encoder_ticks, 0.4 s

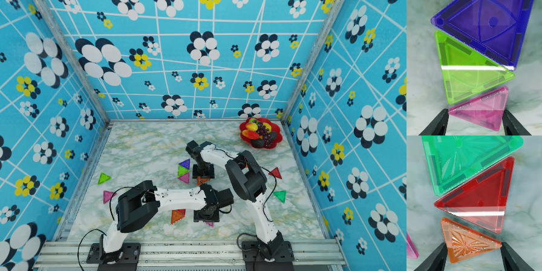R joints 38 126 93 -57 0 38, 323 -54 16, -2 -1 -100, -1 -100 1, 62. L joints -70 122 86 -54 0 -70, 129 -63 15, -1 1 -100, -1 -100 -1, 62. Camera -116 -49 898, 64 -1 -77, -1 -100 0
2482,3484,3103,1396,2048,2485,62,1247,3435,3022,1432,2048,1248,62

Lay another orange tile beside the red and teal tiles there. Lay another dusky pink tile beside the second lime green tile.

2471,3498,3125,1390,2048,2465,57,1257,3441,3037,1426,2048,1258,57
